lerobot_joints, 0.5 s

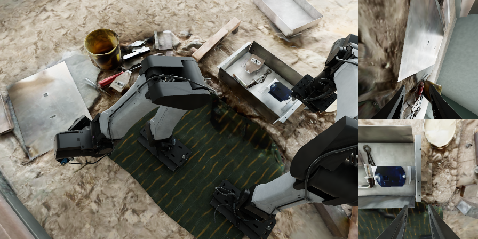R joints 11 101 87 -66 4 19, 361 -110 127, 19 -3 -98, -14 -99 0, 40. L joints 147 69 26 -13 45 -49, -150 408 66, 4 81 -58, -5 58 81, 48. Camera -118 0 688, 29 25 -92, 65 -76 0
{"right_j1.pos": 11.0, "right_j2.pos": 100.7, "right_j3.pos": 87.4, "right_j4.pos": -66.3, "right_j5.pos": 3.9, "right_j6.pos": 18.6, "right_grip.pos": 43, "left_j1.pos": 147.4, "left_j2.pos": 68.6, "left_j3.pos": 25.7, "left_j4.pos": -12.7, "left_j5.pos": 45.3, "left_j6.pos": -48.9, "left_grip.pos": 51}

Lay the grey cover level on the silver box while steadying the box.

{"right_j1.pos": 11.0, "right_j2.pos": 100.7, "right_j3.pos": 87.4, "right_j4.pos": -66.3, "right_j5.pos": 3.9, "right_j6.pos": 18.6, "right_grip.pos": 43, "left_j1.pos": 156.1, "left_j2.pos": 85.8, "left_j3.pos": 26.3, "left_j4.pos": 12.0, "left_j5.pos": 57.0, "left_j6.pos": -48.2, "left_grip.pos": 51}
